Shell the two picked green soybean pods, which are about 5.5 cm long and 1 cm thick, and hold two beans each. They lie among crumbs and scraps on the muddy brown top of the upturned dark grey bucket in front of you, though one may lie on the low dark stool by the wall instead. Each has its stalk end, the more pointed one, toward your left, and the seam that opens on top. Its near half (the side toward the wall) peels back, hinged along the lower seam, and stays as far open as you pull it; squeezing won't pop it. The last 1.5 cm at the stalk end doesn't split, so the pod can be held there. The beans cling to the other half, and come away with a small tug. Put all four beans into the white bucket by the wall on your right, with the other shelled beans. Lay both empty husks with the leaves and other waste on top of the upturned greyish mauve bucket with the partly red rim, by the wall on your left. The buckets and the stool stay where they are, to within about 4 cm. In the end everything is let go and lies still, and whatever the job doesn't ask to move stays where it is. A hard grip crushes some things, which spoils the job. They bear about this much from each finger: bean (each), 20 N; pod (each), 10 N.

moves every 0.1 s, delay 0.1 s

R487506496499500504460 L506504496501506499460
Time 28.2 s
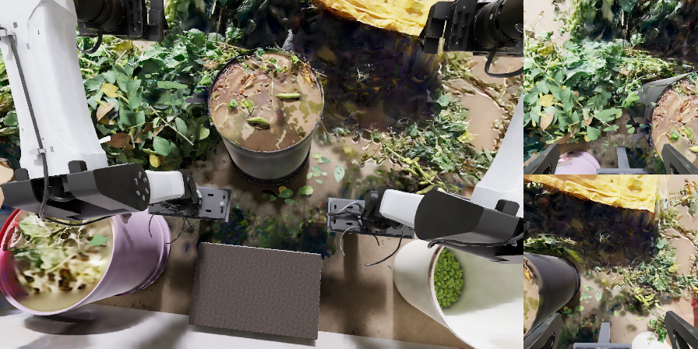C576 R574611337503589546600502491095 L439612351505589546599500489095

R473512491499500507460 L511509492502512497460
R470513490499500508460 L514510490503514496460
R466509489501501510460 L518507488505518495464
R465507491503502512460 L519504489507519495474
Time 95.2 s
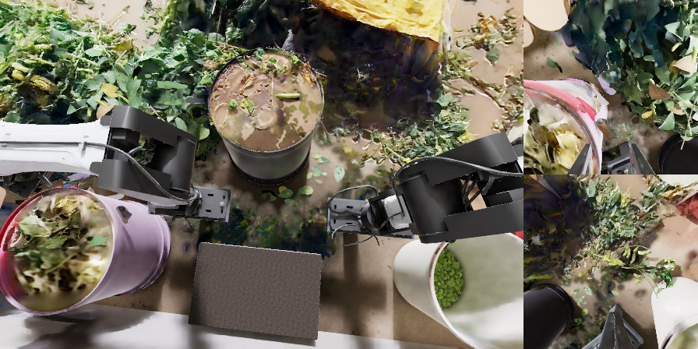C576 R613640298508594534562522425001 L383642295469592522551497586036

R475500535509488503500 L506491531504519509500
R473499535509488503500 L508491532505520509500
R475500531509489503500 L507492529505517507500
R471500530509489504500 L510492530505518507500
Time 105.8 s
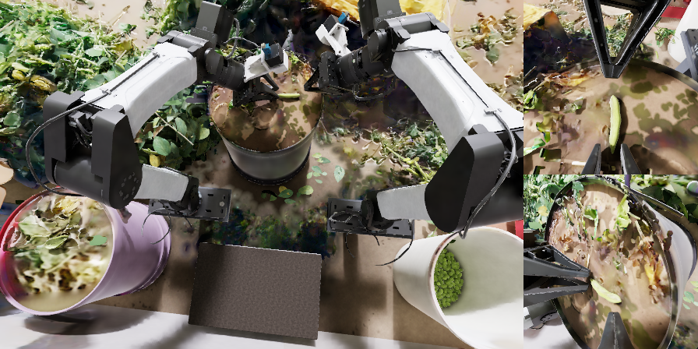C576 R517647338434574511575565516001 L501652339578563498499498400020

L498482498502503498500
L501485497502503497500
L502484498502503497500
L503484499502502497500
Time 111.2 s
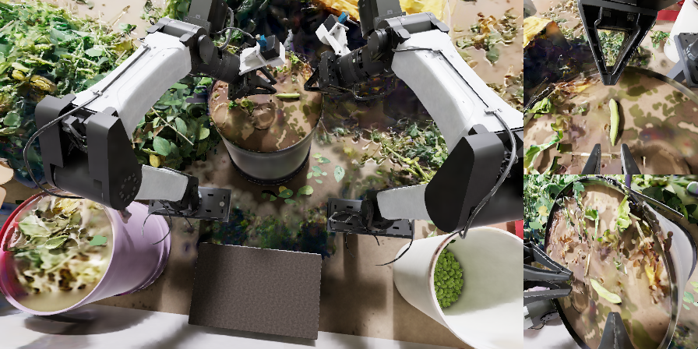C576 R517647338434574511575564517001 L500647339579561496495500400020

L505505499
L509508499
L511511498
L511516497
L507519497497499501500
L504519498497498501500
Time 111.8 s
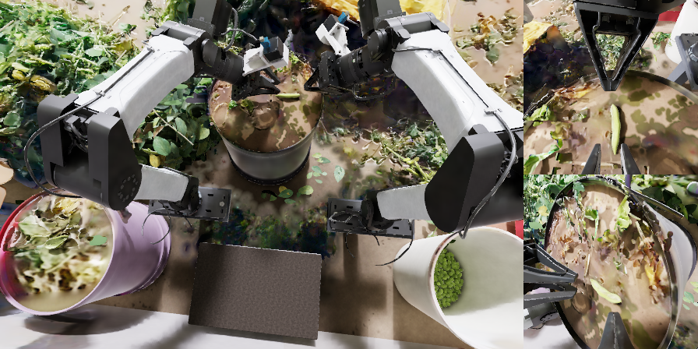C576 R517647338434574511575564517001 L502648339580560497494502400020

L502516499497498502500
L502516499497499502500
L502517499497499502500
L502516498497499502500
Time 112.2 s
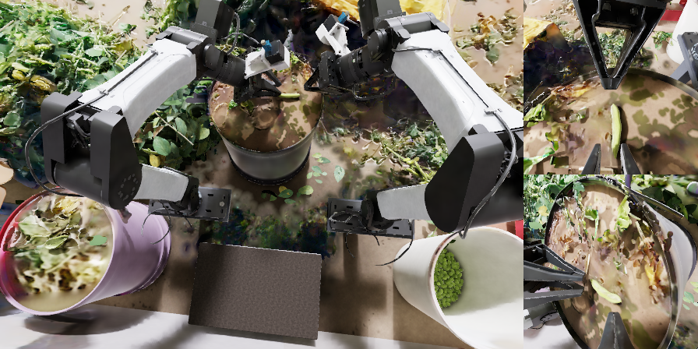C576 R517647338434574511575564517001 L502650339580560497495502400020

L500517497497499502500
L498517497
L498516497
L499514497
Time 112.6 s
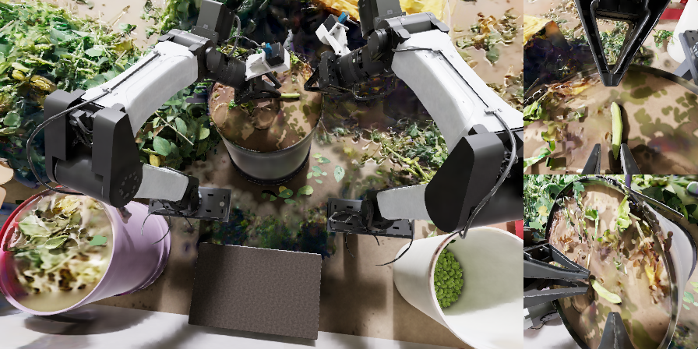C576 R517647338434574511575564517001 L502652339580560497495501400020

L500512497
L500511497
L500511497
L500511497
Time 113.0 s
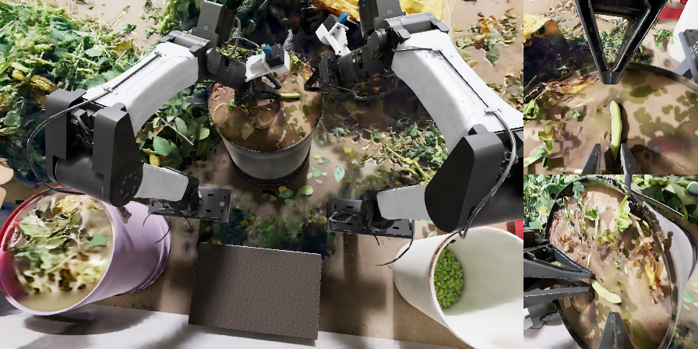C576 R517647338434574511575564517001 L502652339580561497495501400020

L500509498
L500506499
L499505499
L499505499
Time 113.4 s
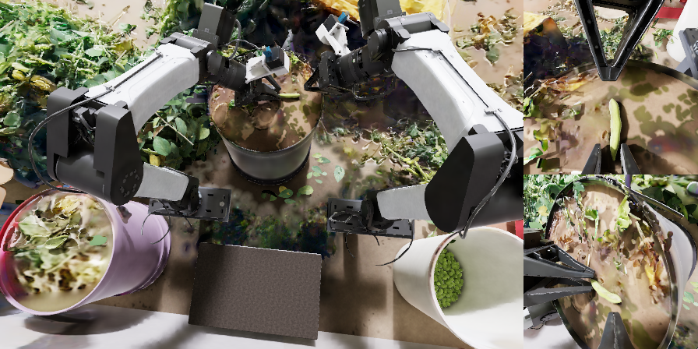C576 R517647338434574511575564517001 L502654339580561497496500400020

L499505499
L499505499
L499499499
L499493498
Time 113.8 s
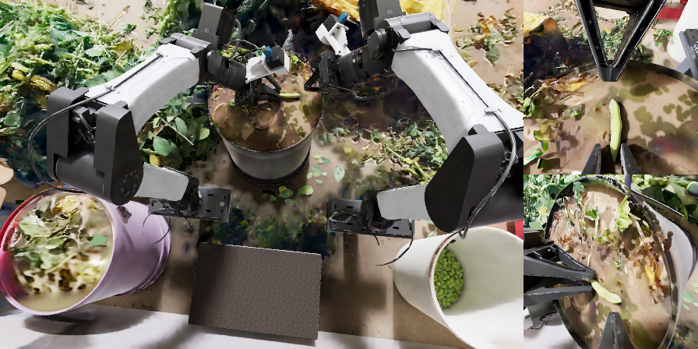C576 R517647338434574511575564517001 L502654339580560497496500400020

L498488498
L496483499
L494478501
L492474502
L494477502502501498500
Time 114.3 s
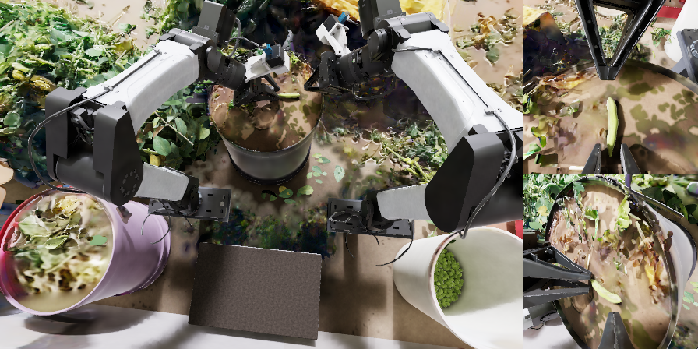C576 R517647338434574511575564517001 L501652338578562495496497400020

L496481501503501498500
L499484499503502498500
L500484500503502497500
L501484501504502497500
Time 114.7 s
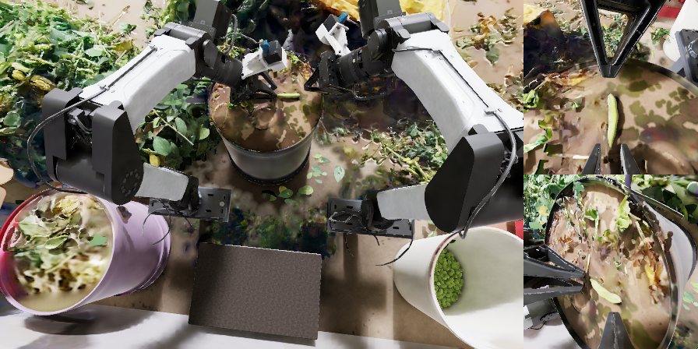C576 R517647338434574511575564517001 L500651338577563494497495400020

L501483502504501497500
L501485502504501497500
L501488501503501497500
L501493499
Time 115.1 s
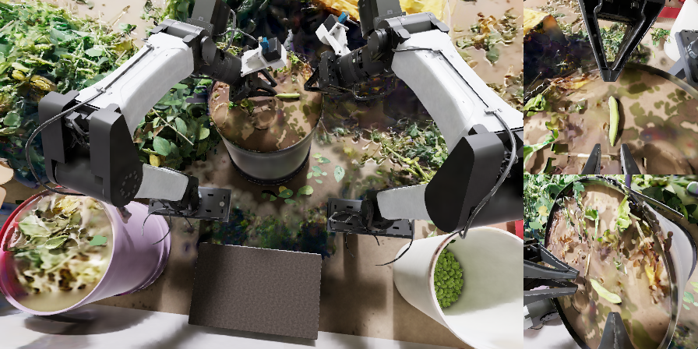C576 R517647338434574511575564517001 L500648339578563496496498400020

L501497499
hold
hold
hold
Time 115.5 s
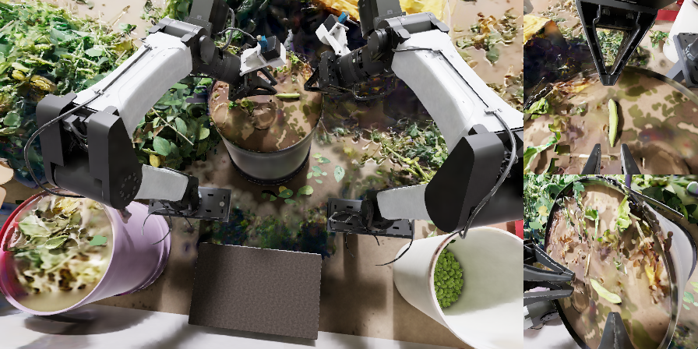C576 R517647338434574511575564517001 L500647338579561495495499400020

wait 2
L504504500
L508507500
L510511499
L509515498
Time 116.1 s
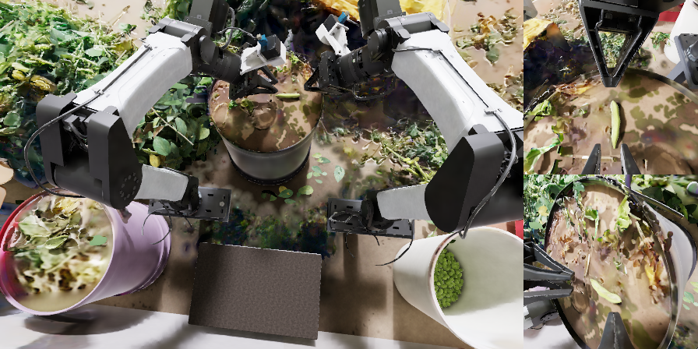C576 R517647338434574511575564517001 L501647339579561496495501400020

L506518497
L503519499498498502500
L502519499498498502500
L501520499498499502500
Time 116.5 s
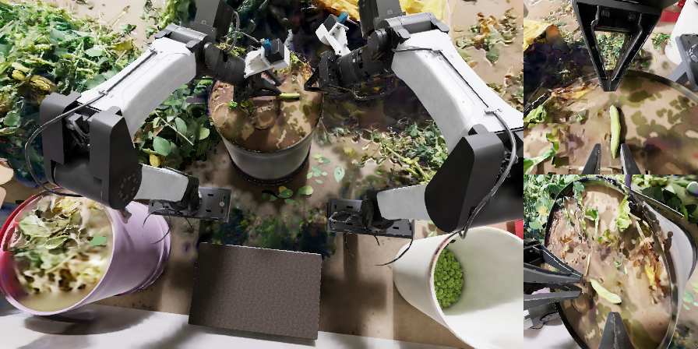C576 R517647338434574511575564517001 L503649339580560497495501400020

L501518499498499503500
L499518499498499503500
L498520499497499503500
L497520498497499503500
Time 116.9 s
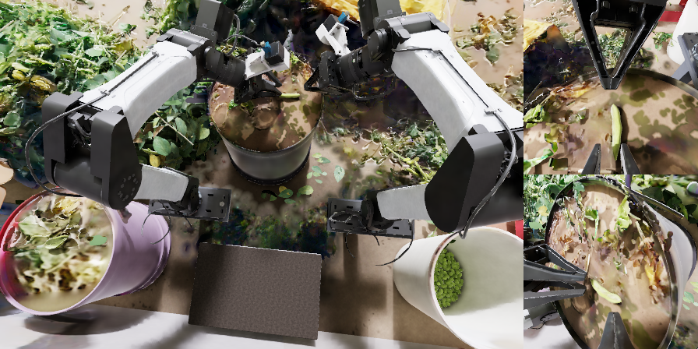C576 R517647338434574511575564517001 L503650339580559497495502400020

L498518498497499503500
L499515498497500503500
L499514498497500503500
L499514498497500503500
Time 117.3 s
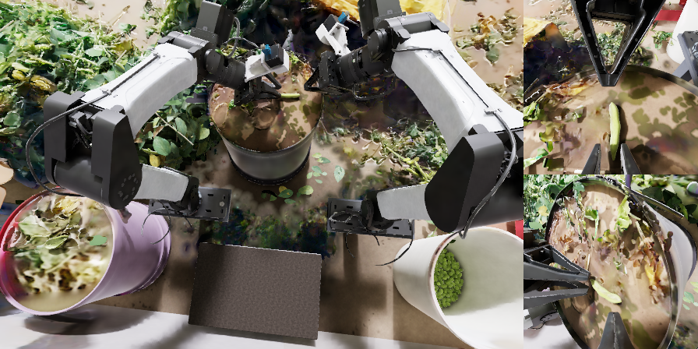C576 R517647338434574511575564517001 L503651339580559497495502400020

L499514498497500503500
L499512498498500503500
L499509499
L499505500
